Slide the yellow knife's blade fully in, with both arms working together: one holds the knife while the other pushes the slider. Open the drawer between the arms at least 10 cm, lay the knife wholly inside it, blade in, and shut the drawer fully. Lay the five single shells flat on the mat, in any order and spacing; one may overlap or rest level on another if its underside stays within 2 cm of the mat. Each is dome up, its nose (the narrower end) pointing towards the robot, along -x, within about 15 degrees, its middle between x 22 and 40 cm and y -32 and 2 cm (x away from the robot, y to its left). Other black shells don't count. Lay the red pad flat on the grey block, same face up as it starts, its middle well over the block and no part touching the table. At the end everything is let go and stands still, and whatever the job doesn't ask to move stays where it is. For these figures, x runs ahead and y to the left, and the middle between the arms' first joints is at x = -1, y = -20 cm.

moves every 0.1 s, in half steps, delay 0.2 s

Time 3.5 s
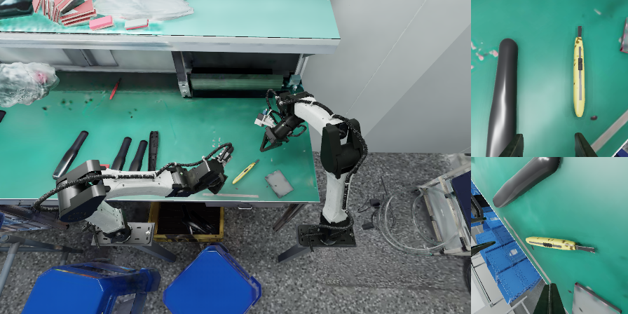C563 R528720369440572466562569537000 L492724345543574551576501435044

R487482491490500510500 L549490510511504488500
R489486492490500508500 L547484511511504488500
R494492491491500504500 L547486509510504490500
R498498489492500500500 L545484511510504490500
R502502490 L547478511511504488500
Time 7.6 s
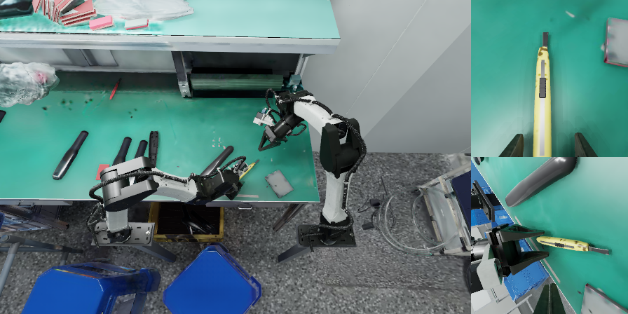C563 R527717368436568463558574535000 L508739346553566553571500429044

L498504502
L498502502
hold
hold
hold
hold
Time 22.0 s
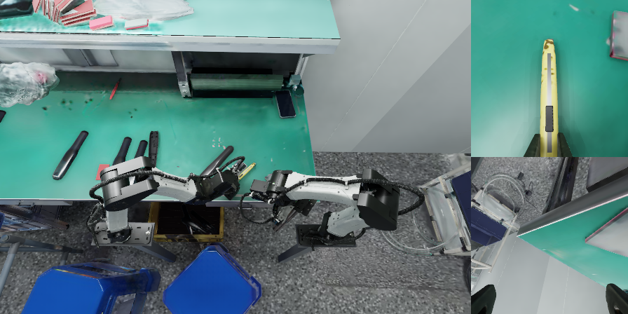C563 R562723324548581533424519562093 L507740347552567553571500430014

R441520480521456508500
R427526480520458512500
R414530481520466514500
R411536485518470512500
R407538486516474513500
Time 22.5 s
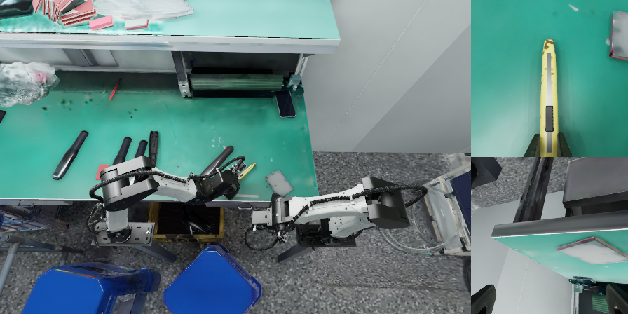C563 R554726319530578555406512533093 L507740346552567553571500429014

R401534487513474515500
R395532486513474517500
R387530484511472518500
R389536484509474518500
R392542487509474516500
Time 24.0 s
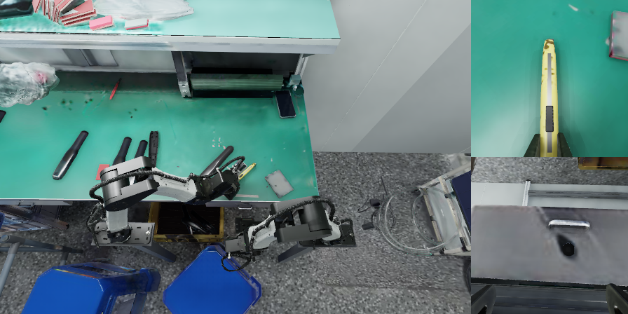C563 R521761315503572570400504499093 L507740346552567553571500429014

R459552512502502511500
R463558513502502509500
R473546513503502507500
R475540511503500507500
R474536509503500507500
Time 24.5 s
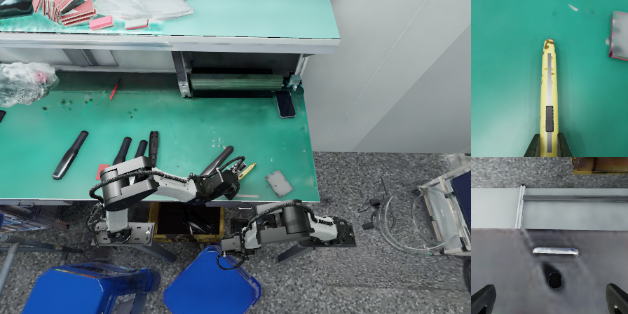C563 R517772316501572569400502499093 L507740346552567553571500429014

R476536510503502505500
R480534510503502505500
R482530511503502505500
R486530511
R486532511
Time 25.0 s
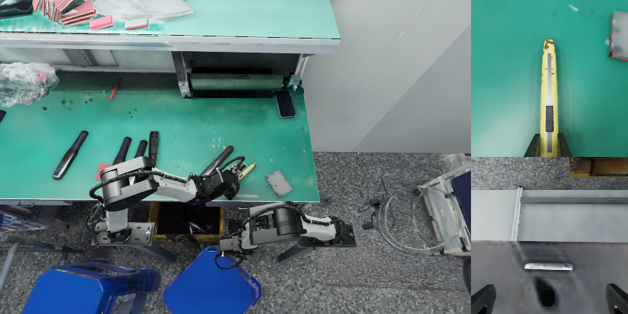C563 R515776317500572569400501499093 L507740346552567553571500429014

R486530511
R486524509
R486518509
R488516510
R490516508
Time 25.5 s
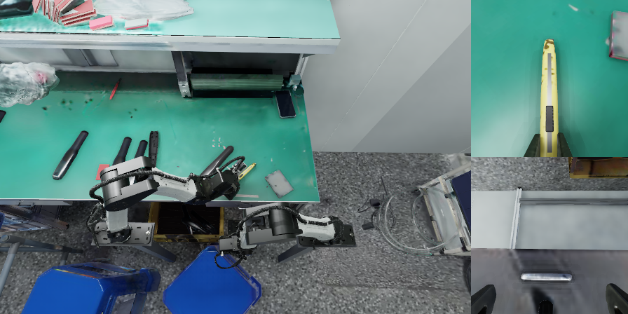C563 R514779317499572569400501499093 L507740346552567553571500429014

R492516509
R492516509
R495512507
R497506506
hold
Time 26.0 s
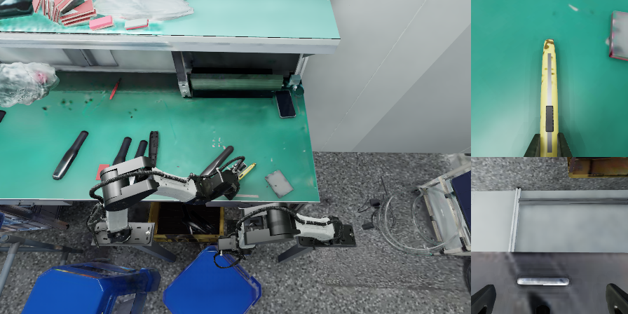C563 R513780318499572570400500499093 L507740346552567553571500429014

hold
hold
hold
R508504514
R515508527
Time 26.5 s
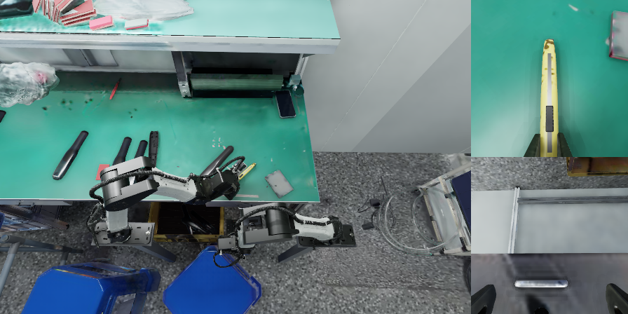C563 R513781318499571570400499499093 L507740346552567553571500429014

R519510538
R525512539
R519508536
R510504533
R506502530
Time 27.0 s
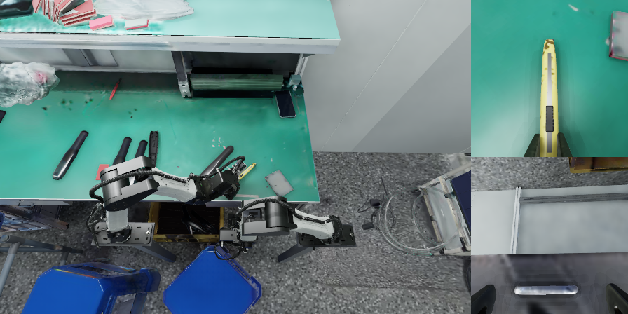C563 R514782325500571570400498502093 L507740346552567553571500429014

R506500530
R506500520
R507500507
R506502499
R509500498
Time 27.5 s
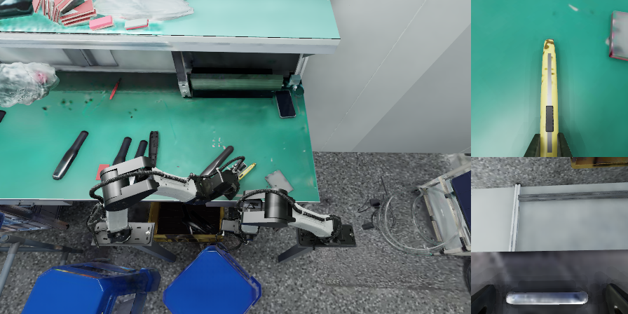C563 R514782331500571571400498501093 L507740346552567553571500429014

R511500498500498498460
R513502496500498498460
R511500498500500498472
R503500496500500500483
R503500496500500500482
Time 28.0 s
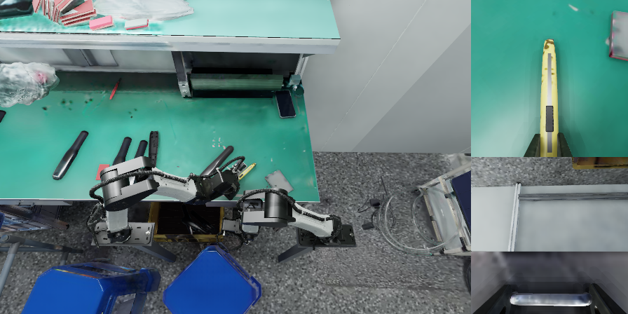C563 R515783331500571571400500500065 L507740346552567553571500429014

R500500498500500500482
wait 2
R499500471
R501500445
R503500423
R502500407
R503500403
R502500405
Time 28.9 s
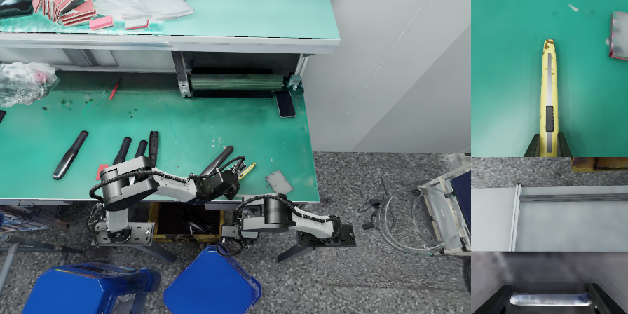C563 R515783325500571571400500500065 L507740346552567553571500429014

R502500405498502502490
R502500405
R503500403
R503500401
R503500399
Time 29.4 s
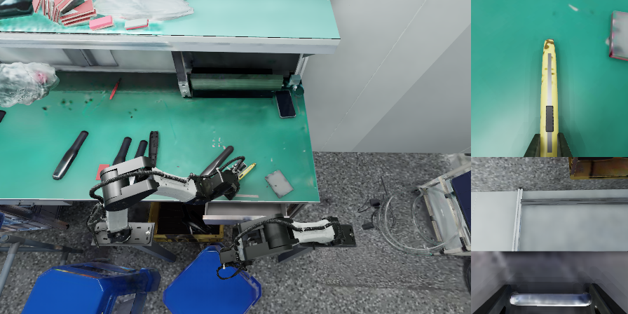C563 R515783309500570571400500500065 L507740346552567553571500429014

R501500398
R502500425
R502500429
R502500435
R501500433496502499490
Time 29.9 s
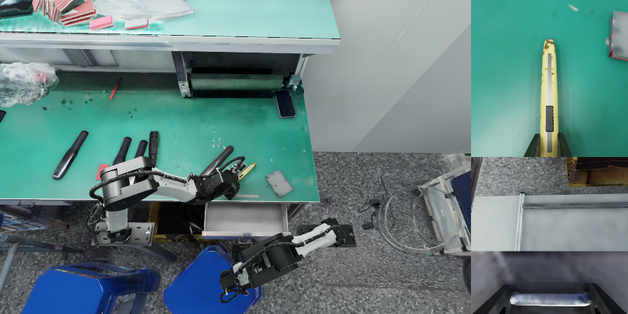C563 R515783294500570571400500500065 L507740346552567553571500429014

R501500445
R502500449
R501500453
R501500453
R501500455
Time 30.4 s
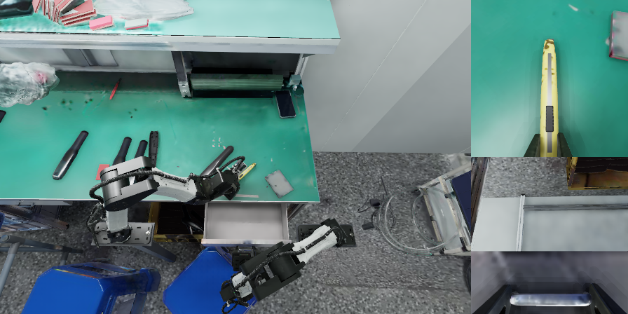C563 R515783287500570572400500500065 L507740346552567553571500429014

R500500457
R500500459
R500500457
R501500462
R500500467
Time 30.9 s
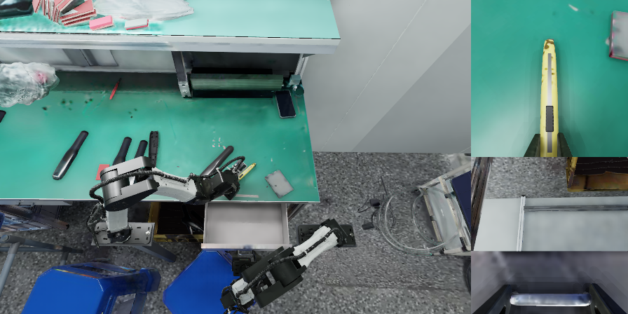C563 R515783283500570572400500500065 L507740346552567553571500429014

R501500474
R501500476
R501500476
R501500476
R500500480
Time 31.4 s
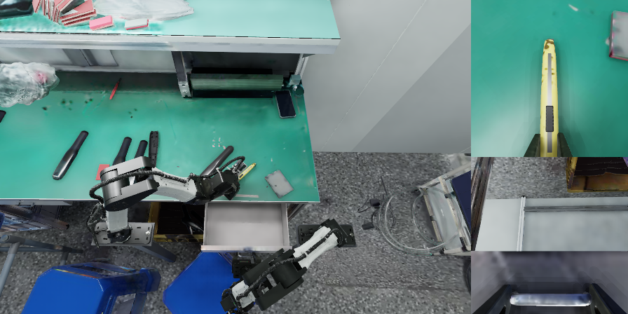C563 R515783281500570572400500500065 L507740346552567553571500429014

R501500486
R500500490
R499500494
R499500496
hold
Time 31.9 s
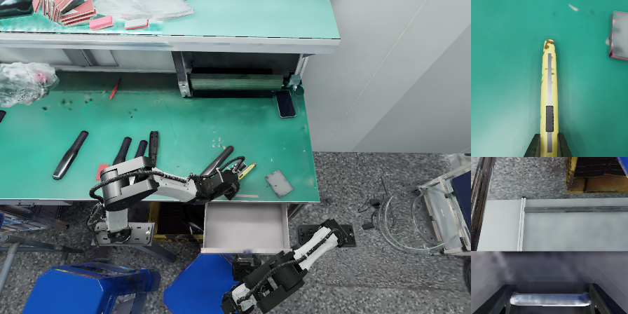C563 R515783279500570571400500500065 L507740346552567553571500429014

L500482500
L498464500
L498438500
L498412500
L511416476501512496490
L520436451501526496490
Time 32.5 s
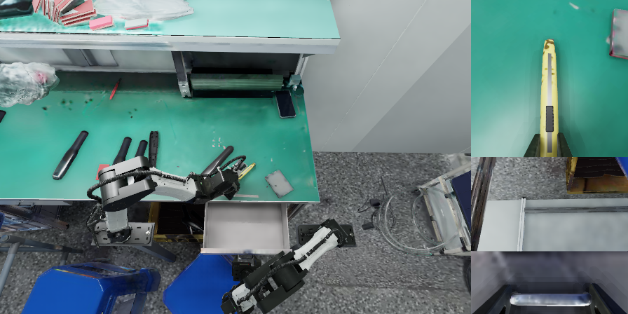C563 R515783279500570571400500500065 L506736346551569552571501429014

L523468425500538500490
L528484408500548502490
L529488404500552502490
L527490403500552500490
L525496405500554498490
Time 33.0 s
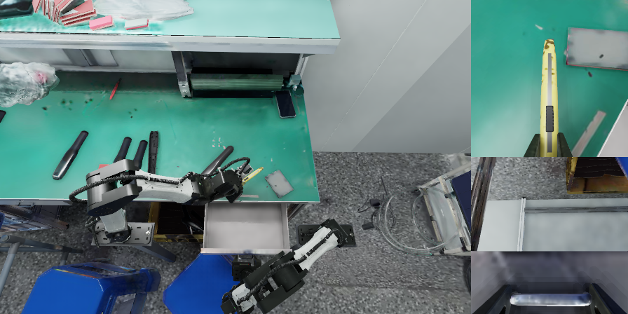C563 R515783279500570571400500500065 L512729338559567544559501419014

L525500403500554498490
L527502403499554496490
L533504405499554494490
L535512405500554492490
L535522405500552492490
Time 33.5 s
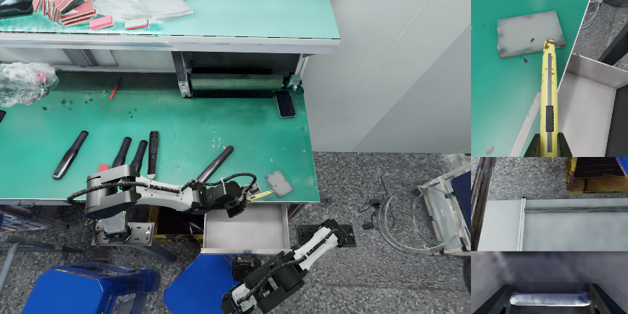C563 R515783279500570571400500500065 L517730321568570524532502405014

L530544418499546494490
L528556432499540494490
L521566457500528492490
L514572472500518492490
L510574482500512490490
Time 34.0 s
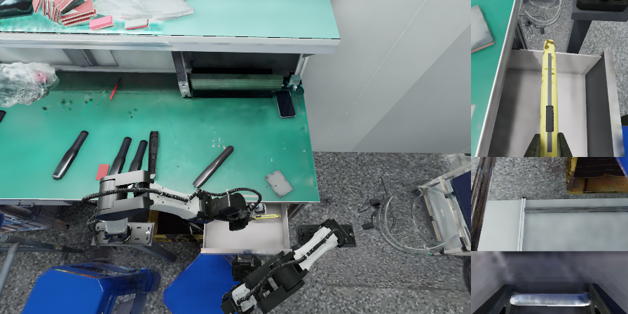C563 R515783279500570571400500500065 L521738307571570505506501400014

L507576483498510489490
L507576485498508487490
L507574485498508487490
L509570487498508487490
L509570487498506487490
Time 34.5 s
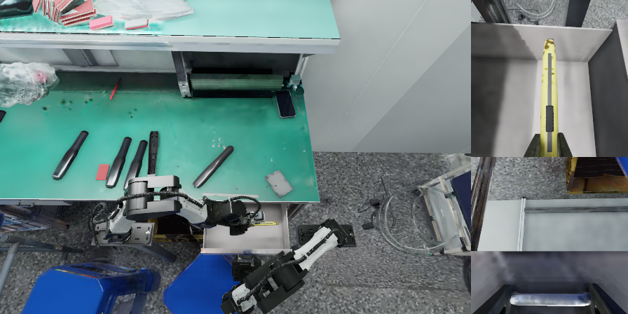C563 R515783279500570571400500500065 L522758306570571503503501400014

L511566488498506487490
L516562489499506485490
L522550490499506484490
L526540491500506482490
L524530490499506484490
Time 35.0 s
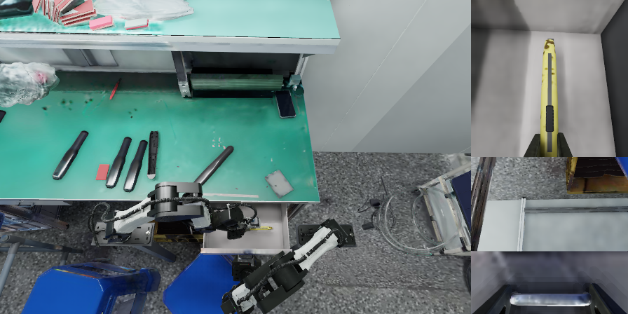C563 R515783279500570571400500500065 L520777305569573502503501400014

L522526490499506484490
L518518489499506485490
L516512489500506488490
L512502488500506490490
L512496488500506492490
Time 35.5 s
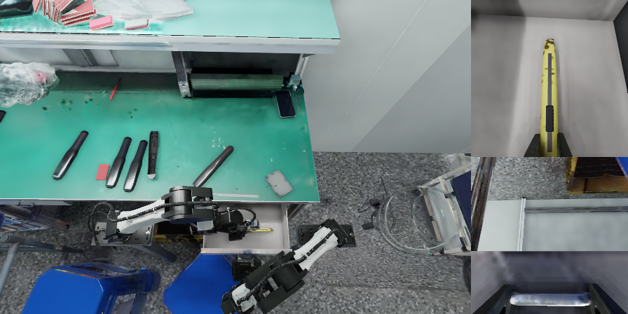C563 R515783279500570571400500500065 L521785306571570503503501400014

L506496489500506492490
L504496489499506494490
L504496489499506494523
L504498489499506494523
L502498488499506494519
